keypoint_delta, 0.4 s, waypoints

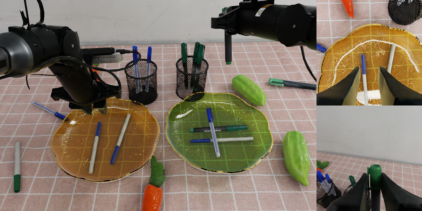R 148 279 555, -29 38 88, 96 7 28, 20. L -154 433 432, 8 95 29, 100 -7 -6, 27. Camera 517, -2 70 71, 100 3 0

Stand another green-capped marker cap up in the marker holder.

R432510509505432518483428514 L497509516486514444486510437
